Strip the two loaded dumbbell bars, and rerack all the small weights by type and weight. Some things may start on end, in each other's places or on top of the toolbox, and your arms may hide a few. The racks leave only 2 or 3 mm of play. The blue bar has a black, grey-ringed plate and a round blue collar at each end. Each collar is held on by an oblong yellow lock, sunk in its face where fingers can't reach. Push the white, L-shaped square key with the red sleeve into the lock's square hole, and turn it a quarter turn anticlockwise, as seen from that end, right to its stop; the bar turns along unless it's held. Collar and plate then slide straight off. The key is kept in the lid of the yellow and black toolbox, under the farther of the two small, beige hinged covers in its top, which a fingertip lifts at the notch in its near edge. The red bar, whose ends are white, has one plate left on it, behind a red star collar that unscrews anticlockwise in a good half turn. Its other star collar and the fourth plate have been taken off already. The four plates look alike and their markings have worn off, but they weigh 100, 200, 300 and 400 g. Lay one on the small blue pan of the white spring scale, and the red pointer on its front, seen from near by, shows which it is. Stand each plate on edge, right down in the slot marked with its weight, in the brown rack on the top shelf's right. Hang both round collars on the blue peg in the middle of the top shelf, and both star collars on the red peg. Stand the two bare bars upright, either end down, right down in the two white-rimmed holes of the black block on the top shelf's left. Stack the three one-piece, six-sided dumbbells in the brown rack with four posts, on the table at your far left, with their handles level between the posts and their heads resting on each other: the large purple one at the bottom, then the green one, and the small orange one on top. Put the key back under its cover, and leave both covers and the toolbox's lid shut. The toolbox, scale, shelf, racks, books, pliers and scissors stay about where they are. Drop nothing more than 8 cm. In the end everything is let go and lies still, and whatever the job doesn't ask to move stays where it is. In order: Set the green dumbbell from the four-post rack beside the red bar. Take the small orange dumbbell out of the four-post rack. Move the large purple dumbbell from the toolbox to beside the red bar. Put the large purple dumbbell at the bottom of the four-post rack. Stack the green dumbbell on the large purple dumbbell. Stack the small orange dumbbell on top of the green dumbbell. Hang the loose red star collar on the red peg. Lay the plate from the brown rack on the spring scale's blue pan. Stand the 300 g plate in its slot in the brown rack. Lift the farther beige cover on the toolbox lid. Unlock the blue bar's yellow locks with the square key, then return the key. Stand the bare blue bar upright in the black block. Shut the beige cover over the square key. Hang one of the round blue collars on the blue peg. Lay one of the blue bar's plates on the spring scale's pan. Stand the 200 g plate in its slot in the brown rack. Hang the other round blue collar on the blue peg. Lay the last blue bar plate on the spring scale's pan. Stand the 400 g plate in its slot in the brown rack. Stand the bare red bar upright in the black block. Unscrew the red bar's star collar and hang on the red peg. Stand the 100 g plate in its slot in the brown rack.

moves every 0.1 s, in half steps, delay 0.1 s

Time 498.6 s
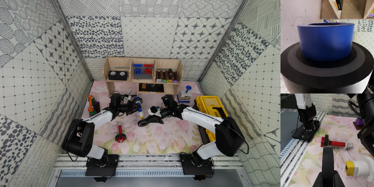C551 R517670335411539476475504597016 L506676365590534526533406508024

R499468492508496510490 L499504498
R499468492509496510490
R499468492508496510490
R499468492508496510490
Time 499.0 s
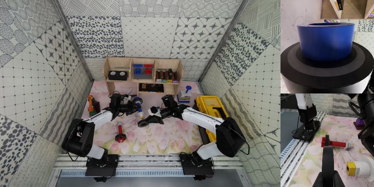C551 R517670335411539476475504597016 L506676365590534526533406508024

R499470492508496510490
R498478492505496509490
R498488494502496506490
R498496494
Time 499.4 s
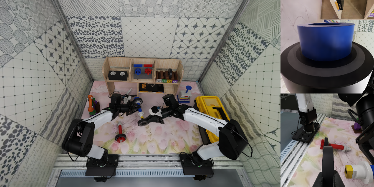C551 R517666334410537477475499597016 L506676365590534526533406508024

R498498494
R499500496
hold
hold
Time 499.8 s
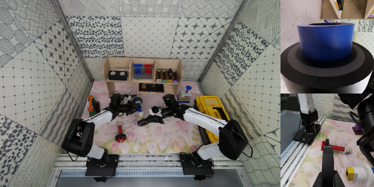C551 R516666334410536476474499596016 L506676365590534526533406508024

hold
hold
R526496496510508492490
R552490492521516487490
R587462482543526484490
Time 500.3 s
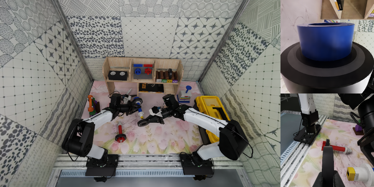C551 R517665333410536476474498596016 L506676365590534526533406508024

R610436481561534482490
R621434511572546481490
R627448541575556480490
R632482588572570475490
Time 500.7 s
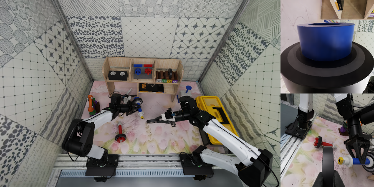C551 R533650328408539503488466593016 L506676365590534526533406508024

R638502619569578471490
R643504635567582466490
R646494640570584464490
R648476639572582462490
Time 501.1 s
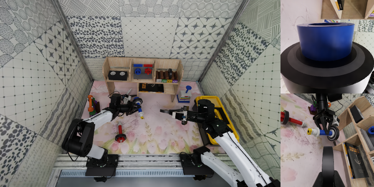C551 R553649342421540547515438577016 L506676365590534526533406509024

R654464637573582459490
R656462643570578456490
R659464646567578455490
R649456649565574456490
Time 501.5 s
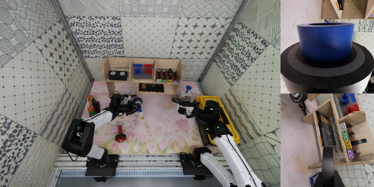C551 R574649360451532581524416548016 L506676364590534526533406509024

R641450650565570454490
R629426651567566455490
R623404651572564456490
R613408648567562459490
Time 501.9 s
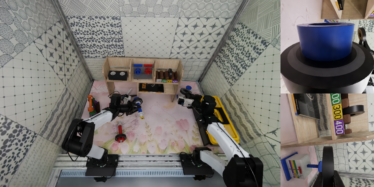C551 R590655383479525594515405529016 L506676364590534526533406509024

R608410646564560464490
R589436612554548472490
R573468581542538480490
R549500535530528488490
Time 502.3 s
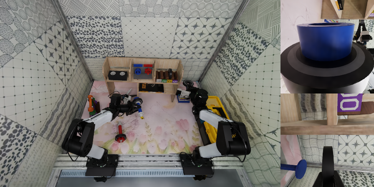C551 R599659404497514599503401514016 L506676364590534526533406509024

R531520511521520493490
R527514498520518496490
R528508497520518496490
R530486503520518496490
